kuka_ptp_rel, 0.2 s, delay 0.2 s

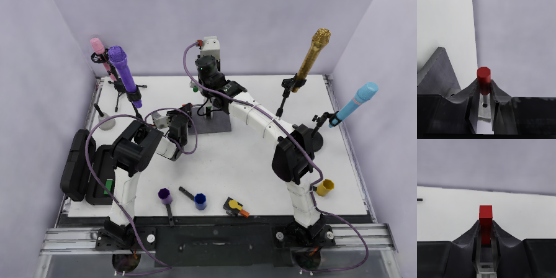R joints 39 124 118 -13 33 10, 527 18 290, 96 9 -26, 9 -100 0, 14. L joints -28 127 56 59 -31 -97, 515 104 91, 98 7 -18, 18 2 98, 15. Camera -157 12 948, 51 1 -86, -1 -100 -1

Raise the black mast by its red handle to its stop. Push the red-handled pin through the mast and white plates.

R: GRIP(0.0)
L: PTP_REL {A1 -0.72, A2 0.35, A3 0.87, A4 -0.60, A5 -0.75, A6 -0.17}
L: GRIP(0.0)
